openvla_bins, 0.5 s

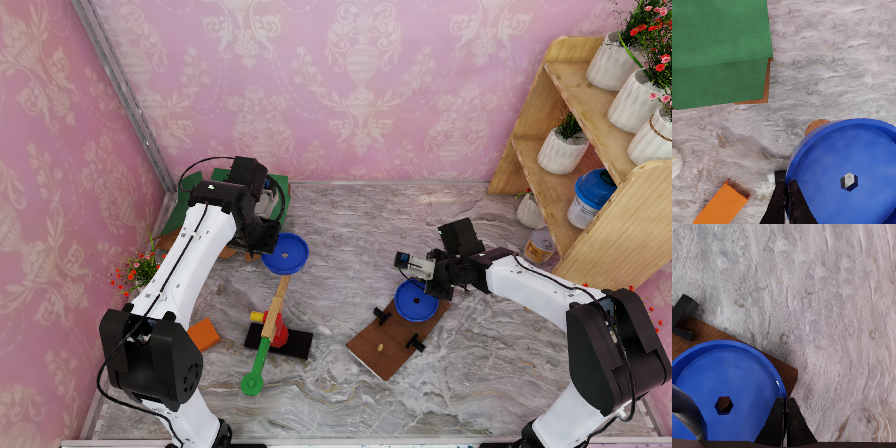R 199 129 936, -36 23 90, 26 -91 33, 4. L -155 46 842, 8 34 94, 97 19 -15, 4. Camera 891, 0 -62 -78

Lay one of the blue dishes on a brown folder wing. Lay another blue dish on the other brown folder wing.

129 130 132 128 128 128 0 128 128 128 128 128 128 0
